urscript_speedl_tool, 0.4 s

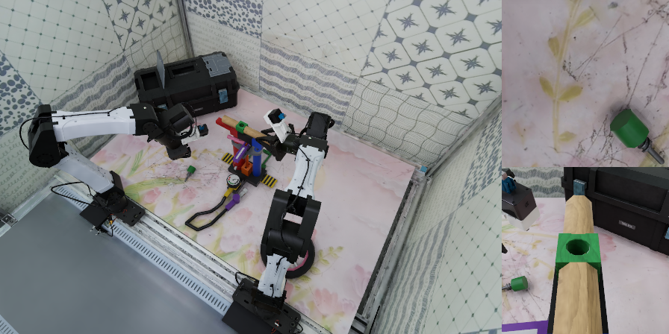R 34 716 578, -79 32 52, 55 1 84, 24. L -232 831 618, 20 92 33, 36 25 -90, 49. Camera 964, 0 84 55, 100 0 0

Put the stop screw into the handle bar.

speedl(in_tool([0.000, 0.000, 0.000, 0.00, 0.00, 0.00]), a=5) # right
rq_move(255) # right
speedl(in_tool([-0.015, 0.016, 0.023, -0.18, -0.51, -0.46]), a=5) # left
rq_move(115) # left
